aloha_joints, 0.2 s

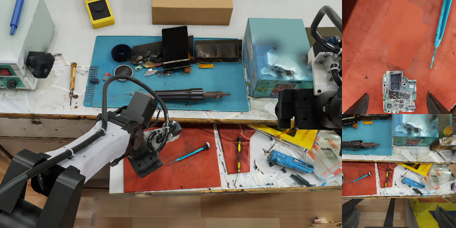R joints -13 78 99 -84 -5 -12, 278 -253 314, 46 0 -89, 1 -100 1, 92. L joints -24 100 55 -35 9 35, 287 52 23, 10 -20 -97, -87 -50 1, 70. Camera 6 -2 837, 45 -1 -89, 0 -100 1
[-0.417, 1.747, 0.960, -0.615, 0.151, 0.618, 0.77, -0.228, 1.366, 1.720, -1.468, -0.096, -0.217, 1.00]

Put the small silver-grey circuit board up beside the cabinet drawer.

[-0.433, 1.785, 0.968, -0.607, 0.124, 0.616, 0.77, -0.228, 1.366, 1.720, -1.468, -0.096, -0.217, 1.00]
